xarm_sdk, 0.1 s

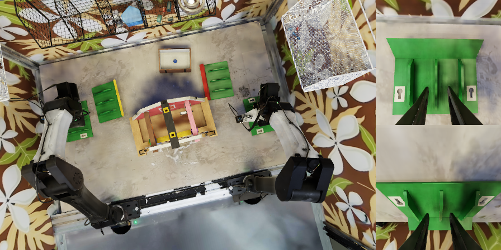R 288 -424 31, 1 -27 -96, 100 1 0, 36. L 449 412 31, 0 51 -86, 100 2 1, 36. Camera 248 -70 867, 8 -2 -100, -21 -98 0
right.set_servo_cartesian([288.4, -424.3, 30.9, 179.7, 15.9, 90.4])
right.set_gripper_position(325)
left.set_servo_cartesian([448.7, 411.7, 30.9, 179.0, -30.4, 91.7])
left.set_gripper_position(324)

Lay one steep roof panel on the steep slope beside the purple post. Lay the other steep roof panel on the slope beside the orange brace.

right.set_servo_cartesian([290.4, -428.8, 19.5, 180.0, 15.7, 90.8])
right.set_gripper_position(316)
left.set_servo_cartesian([445.9, 416.9, 17.7, 180.0, -30.1, 90.5])
left.set_gripper_position(322)
